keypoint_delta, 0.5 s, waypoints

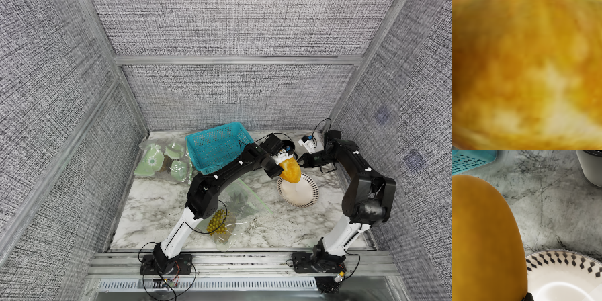R 339 739 518, -56 77 30, 82 47 32, 0. L 230 734 480, 53 82 22, 41 -2 -91, 48. Camera 887, 0 78 63, 100 0 0

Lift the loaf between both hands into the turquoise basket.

R443478526493491508493492507 L448480532511489506519487500
